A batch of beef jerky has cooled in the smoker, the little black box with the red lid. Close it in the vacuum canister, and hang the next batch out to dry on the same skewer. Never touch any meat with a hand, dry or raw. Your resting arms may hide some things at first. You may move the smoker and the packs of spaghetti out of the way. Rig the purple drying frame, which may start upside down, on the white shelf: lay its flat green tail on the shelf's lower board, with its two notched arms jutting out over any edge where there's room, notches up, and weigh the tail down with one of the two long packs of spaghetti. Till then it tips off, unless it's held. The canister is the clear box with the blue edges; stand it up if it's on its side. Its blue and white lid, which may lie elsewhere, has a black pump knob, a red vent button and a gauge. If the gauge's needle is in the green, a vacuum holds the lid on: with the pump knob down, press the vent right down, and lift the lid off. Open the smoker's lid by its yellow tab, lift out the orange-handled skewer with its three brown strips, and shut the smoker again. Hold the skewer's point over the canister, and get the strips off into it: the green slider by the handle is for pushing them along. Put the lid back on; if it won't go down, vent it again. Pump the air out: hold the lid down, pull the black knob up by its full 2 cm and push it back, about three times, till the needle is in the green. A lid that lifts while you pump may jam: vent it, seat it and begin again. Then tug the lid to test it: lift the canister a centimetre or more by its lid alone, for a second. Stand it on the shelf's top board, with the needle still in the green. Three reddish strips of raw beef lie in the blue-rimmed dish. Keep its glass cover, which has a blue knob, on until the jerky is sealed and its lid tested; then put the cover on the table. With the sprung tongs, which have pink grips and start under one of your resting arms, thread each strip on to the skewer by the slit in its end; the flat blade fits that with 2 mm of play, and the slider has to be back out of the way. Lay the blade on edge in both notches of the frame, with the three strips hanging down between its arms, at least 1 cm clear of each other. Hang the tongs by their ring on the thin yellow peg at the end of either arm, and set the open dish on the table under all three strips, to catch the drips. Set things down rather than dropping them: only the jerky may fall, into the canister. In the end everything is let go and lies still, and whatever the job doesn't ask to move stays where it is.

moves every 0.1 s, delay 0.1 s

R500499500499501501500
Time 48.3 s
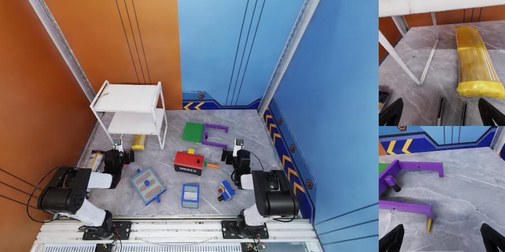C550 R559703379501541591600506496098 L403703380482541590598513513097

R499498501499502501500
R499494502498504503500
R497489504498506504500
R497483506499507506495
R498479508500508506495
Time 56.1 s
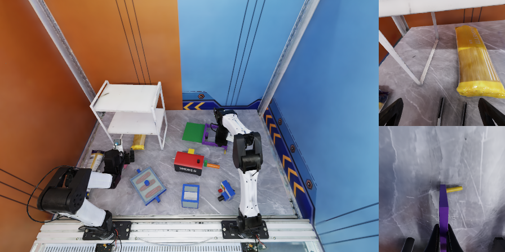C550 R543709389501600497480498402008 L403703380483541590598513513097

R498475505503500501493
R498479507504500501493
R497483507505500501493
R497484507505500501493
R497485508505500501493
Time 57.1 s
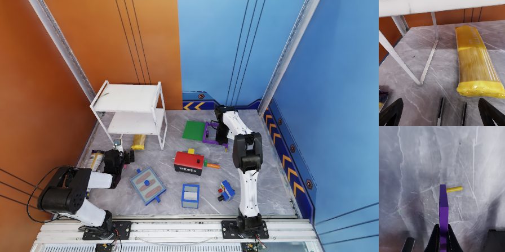C550 R544705389502600497480497402008 L403703380483541590598513513097

R499493502
R499493501
R499494501
R499494501
R500494501
R500495501
R500496501
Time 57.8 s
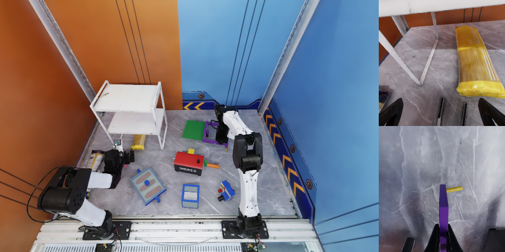C550 R544704390502600498480498402008 L403703380483541590598513513097

hold
hold
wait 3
R499499498502499501493
R498496496503498501493
R495491493507496502493
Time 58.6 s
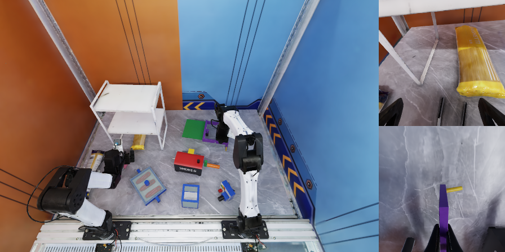C550 R544702390501600500481500402008 L403703380483541590598513513097

R493488491509495503493
R489484488513493504493
R484482490517490505493
R480480490520488506493
R478479494522487506493
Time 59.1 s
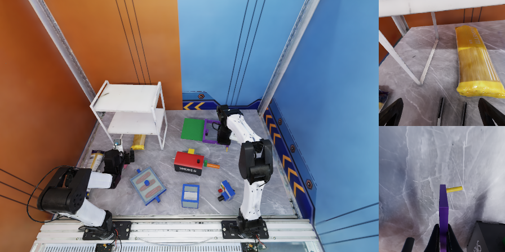C550 R542694383498599512487512401008 L403703380483541590598513513097

R477479497524486507493
R476480500524486507493
R475480501525486508493
R474479503526486508493
R473479505527486508493
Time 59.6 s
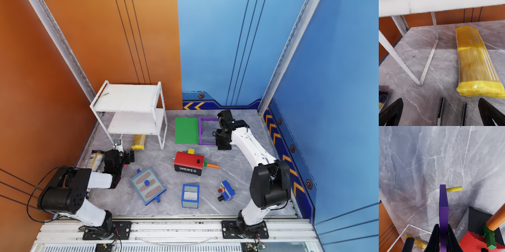C550 R536684375488593535502535406008 L403703380483541590598513513097

R472478507527485508493
R470478510528485509493
R470477511528486509493
R469476511528486509493
R468474512529486510493
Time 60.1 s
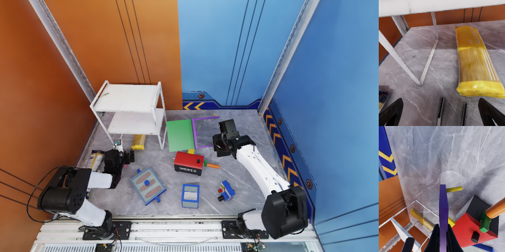C550 R530677369475581554514558420008 L403703380483541590598513513097

R467472512530485510493
R467471512531485511493
R466470513532485511493
R465468513532484512493
R464466514533484512493
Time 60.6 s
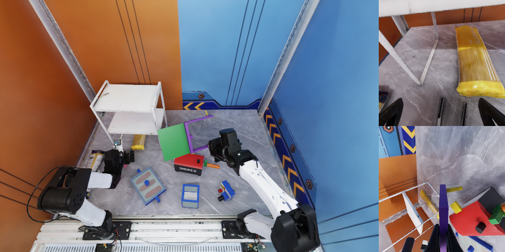C550 R522673366460563566521577439008 L403703380483541590598513513097

R463464513534484512493
R463463512535484513493
R463462510535484513493
R464460509536484514493
R464459508536484514493
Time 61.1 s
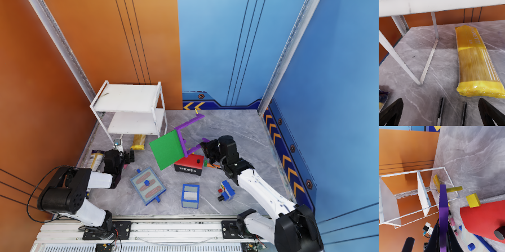C550 R512670366444542571523591465008 L403703380483541590598513513097

R464462508536484514493
R465467507534484513493
R467470505534484513493
R470469503533485513493
R477469500528489512493
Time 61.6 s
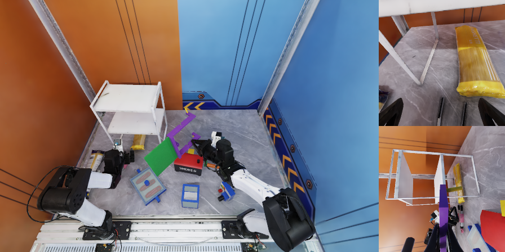C550 R501667369428517568519598496008 L403703380483541590598513513097

R480469498526490512493
R483471496524491511493
R485478497521492510493
R487483497518493509493
R490483496516495508493
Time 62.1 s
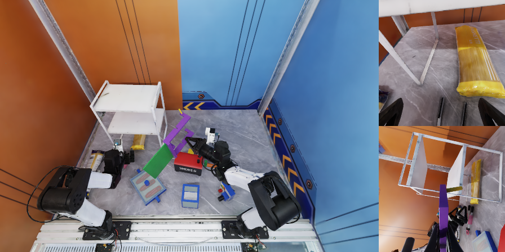C550 R494663370421499561512598516008 L403703380483541590598513513097

R491483497516495508493
R490483497516495508493
R491485498515495508493
R493485498512496508493
R496481498511498508493
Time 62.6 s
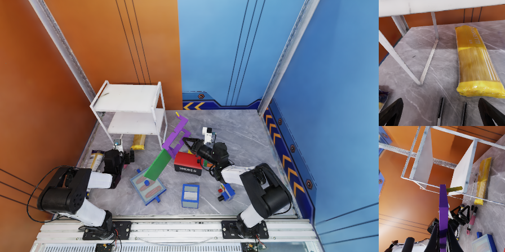C550 R491664369417493556509596526008 L403703380483541590598513513097

R497480499510499508493
R498482499509499507493
R498484500508499507493
R499486500507500506493
R500485499506500506493
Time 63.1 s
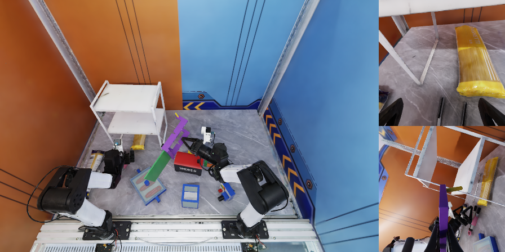C550 R490663369416489553506595530008 L403703380483541590598513513097

R501484498506500505493
R502485499505501505493
R502489500504501503493
R502495500
hold
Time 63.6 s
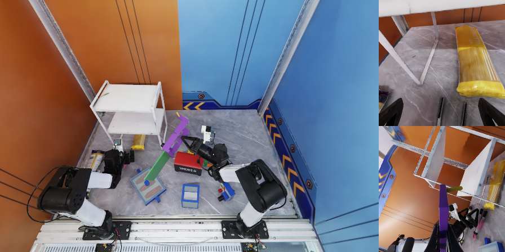C550 R490659369416482552501594535008 L403703380483541590598513513097

R501502501
R501503502
R501504501
R500504501
R500503501
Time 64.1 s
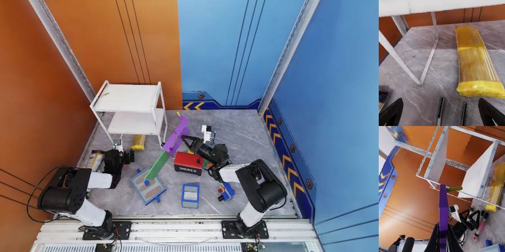C550 R490658369417481552501593536008 L403703380483541590598513513097

R500503500
R500504500
R500503500
R500503500
R500504500 L502498499499500499500
R500503500 L504496497499500497500
R500502500 L508491495497501494500
L511483494497501492500
L517477493496502489493
L522476492495502486493
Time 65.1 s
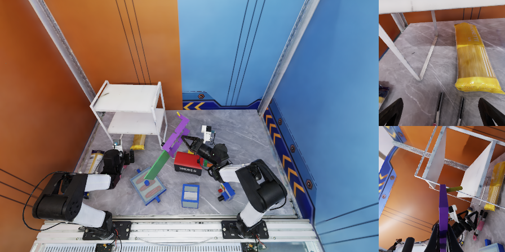C550 R490659369417482553501594535008 L404702378484545588599510513096

L525478488492503483491
L526479484489503482495
L529478480487503480492
L531477478486503478494
L534476475484503476490
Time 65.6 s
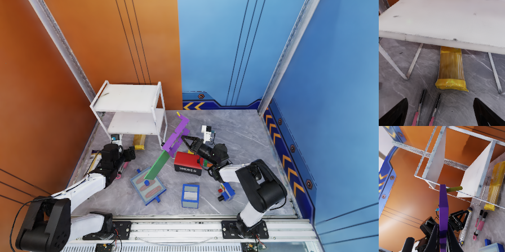C550 R490659369417482553501594535008 L414690375497551586599491509082

L534476473483503476493
L536474471482503475490
L536473470482504475494
L536472469482504474491
L536471469483504474493
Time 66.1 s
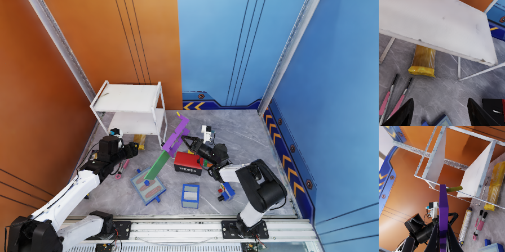C550 R490659369417482553502594535008 L427677368517561577593465507067

L537469468483504474490
L537467468483504474493
L537465469484504474493
L536464469484503474500
L536463469484504474500
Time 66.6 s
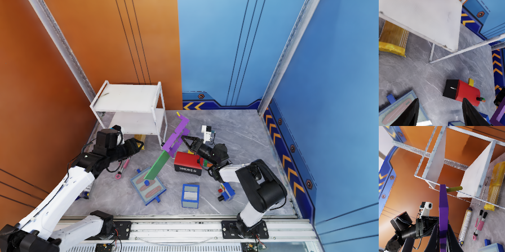C550 R490659369417482553502594535008 L440665360540565565579440511054

L536462469484504474500
L536461470485504474500
L536462470485504474500
L534463471485504475500
L533462472485504476500
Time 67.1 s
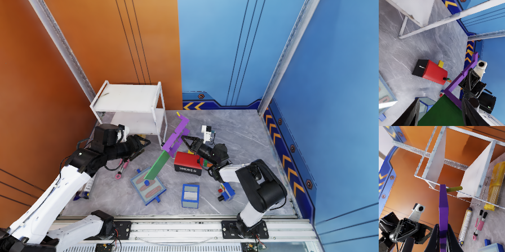C550 R490659369417482553502594535008 L453652352561559553559422519053

L528465476488503479500
L523470480490503482500
L514479486493502488500
L508482491497501492500
L504483495500501494500
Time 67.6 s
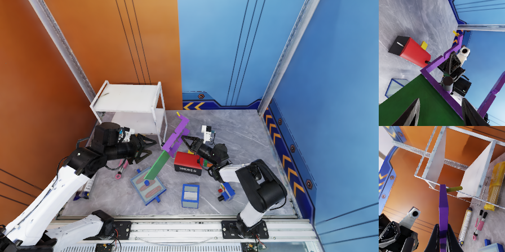C550 R490659369417482553502594535008 L462645346573553544543415530053

L503486495501501495500
L503486496501501496500
L503487496502501496500
L502487497502501497500
L501490497502501498500
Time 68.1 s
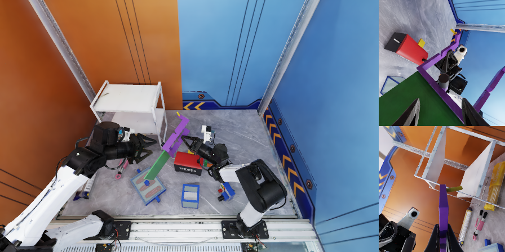C550 R490659369417482553502594535008 L463643345574551544541414531053

L501494498
L500498499
hold
hold
hold
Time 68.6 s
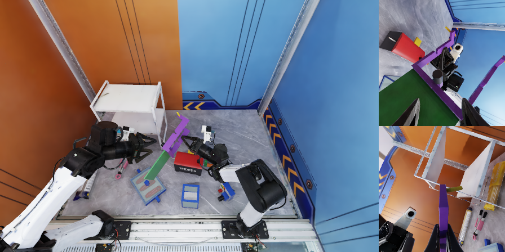C550 R490659369417482553502594535008 L463640344575549544539413529053

L504505503
L507508505
L514514510499500499500
L516521514
L515526516497498500500
L513525515497497501500
L510519514499497501500
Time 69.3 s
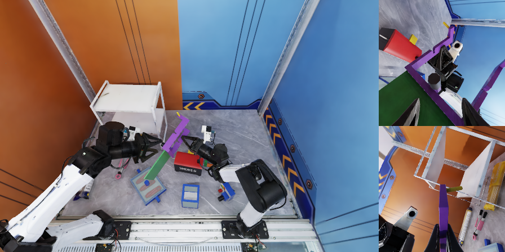C550 R490659369417482553502594535008 L469643346578547542538412528053

L509516513500497501500
L508517512499497501500
L505517510498497502500
L505517510498497502500
L504518510498497503500
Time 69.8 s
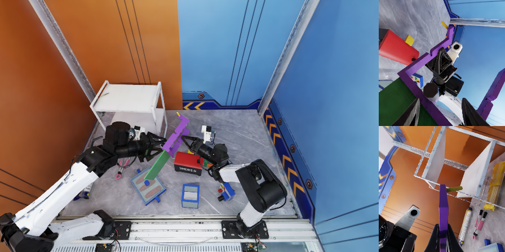C550 R490659369417482553502594535008 L472644348579545542536411527053

L504518509498498503500
L504519508498498503500
L503518507498497503500
L502516506498497502500
L500516506498497503500
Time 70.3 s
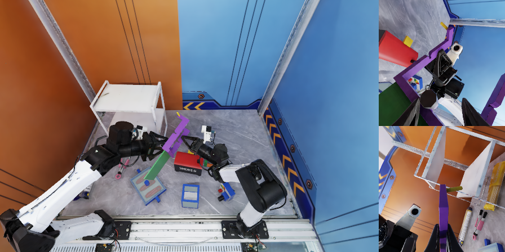C550 R490659369417482553502594535008 L474645349579545542536411527053

L499516506497497503500
L498517505497498503500
L498516505497498503460
L498514504498498503460
L499509503499499502466
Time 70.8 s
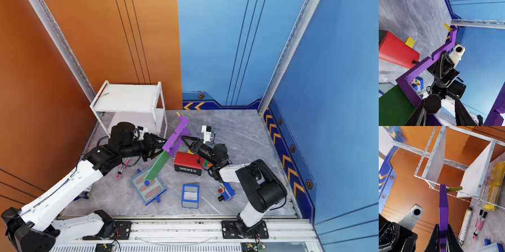C550 R490659369417482553502594535008 L474648350577547543537412529026

R498500499 L500502502500499500483
R498500499 L500502502500499500484
L500502502500500500484
L500501502
R498499499
R498499499
R499499499
hold
R499499499
R498499499
R498499499
R498498499
R498498499
R498498499
R499498499
R499498499
R499498499500499501535
R499498499500499501535
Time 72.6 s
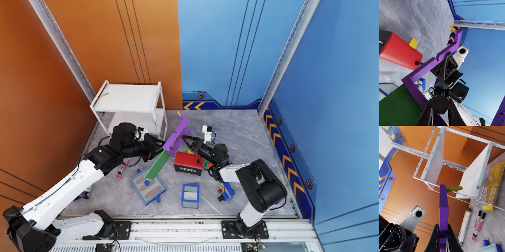C550 R491659369418482554502594534012 L474649351577548543538413530018

R499499499500499500526
R501501502 L499491497
R501501502 L499491497
R501501502 L499491497
R501501502 L499491497
R506503499 L499492497
R511506496 L500493498
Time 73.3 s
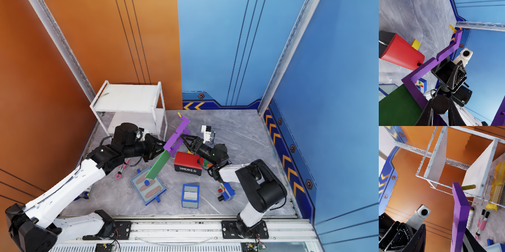C550 R490658368417481552500594535042 L474651351576549543539413531018

R517508493 L500494498
R521510491499503499500 L500495498
R522511491498503499500 L500496500
R520512494498503499500 L500497500
R517512496497504499500 L499498501
